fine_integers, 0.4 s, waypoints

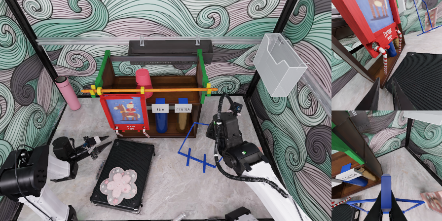R 309 -257 289, 85 -14 -51, -29 -92 -25, 12. L 340 214 135, 57 -81 -11, -77 -49 -41, 26. Camera -127 -54 880, 65 0 -76, -1 -100 -1
30922,-25743,28871,-26036,5952,-15257,1215,33955,21396,13458,16247,-13399,18247,2635

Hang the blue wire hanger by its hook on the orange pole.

28047,-15040,39652,-24853,2914,-18359,0,33967,21396,13452,16248,-13392,18235,2620
